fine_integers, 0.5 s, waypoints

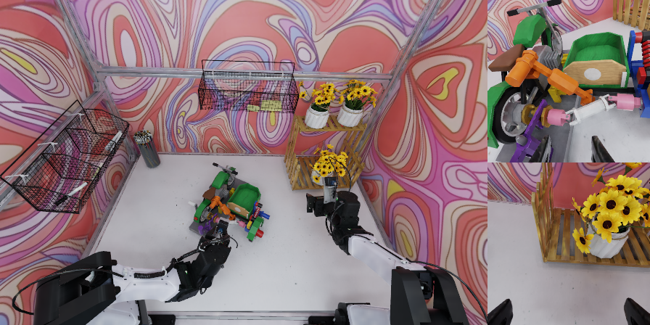R 398 -294 144, 91 5 -40, 9 -99 7, 93. L 265 82 107, 93 -17 -31, -25 -94 -24, 33. Camera -90 15 818, 70 -1 -72, 0 -100 2
39838,-29423,14406,26185,1726,17084,9265,26477,8151,10655,-24515,5436,-18177,3307

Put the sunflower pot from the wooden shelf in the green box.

42836,-35106,12408,24168,-1283,19249,9333,26475,8125,10662,-24524,5441,-18187,3132
